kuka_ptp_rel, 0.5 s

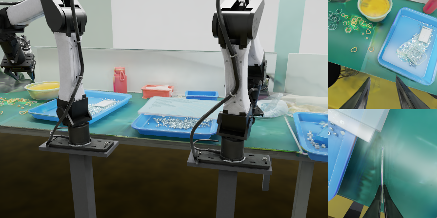R joints -15 73 30 -35 -10 -39, 212 -253 23, 24 12 -96, 44 -90 0, 3. L joints 72 88 72 -53 29 50, 183 531 179, 55 16 -82, 28 -96 0, 51. Camera -807 -226 418, 93 22 -30, 23 -97 0

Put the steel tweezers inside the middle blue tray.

R: PTP_REL {A1 -3.74, A2 -6.77, A3 7.90, A4 -16.10, A5 -1.12, A6 -3.90}
R: GRIP(0.0)
L: GRIP(50.9)
